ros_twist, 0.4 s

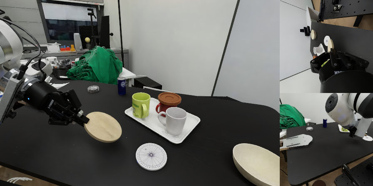R 329 -33 131, 7 -82 -57, -16 55 -82, 11. Camera 33 -261 392, 89 17 -43, 20 -98 3

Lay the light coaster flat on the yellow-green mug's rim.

twist: {linear: {x: 0.109, y: -0.033, z: 0.021}, angular: {x: -0.17, y: -0.07, z: 0.07}}
gripper: {position: 0.000}
